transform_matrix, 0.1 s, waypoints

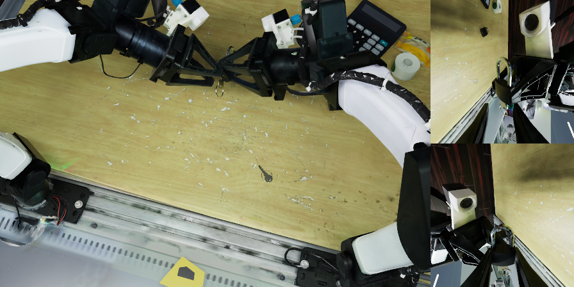R 249 -8 189, 1 90 -44, -2 -44 -90, 32. L 227 21 191, 3 -90 -43, -7 -43 90, 34. Camera -207 -111 854, 42 12 -90, 27 -96 0
right matrix: 1.000 -0.017 0.013 0.249 -0.019 -0.436 0.900 -0.008 -0.009 -0.900 -0.436 0.189; gripper: 0.032
left matrix: 0.997 -0.066 0.026 0.227 -0.005 -0.426 -0.905 0.021 0.071 0.902 -0.425 0.191; gripper: 0.034

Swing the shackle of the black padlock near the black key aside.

right matrix: 1.000 -0.028 -0.005 0.245 -0.009 -0.480 0.877 -0.006 -0.027 -0.877 -0.480 0.188; gripper: 0.000
left matrix: 0.999 0.044 0.000 0.238 0.020 -0.446 -0.895 0.040 -0.039 0.894 -0.447 0.217; gripper: 0.016
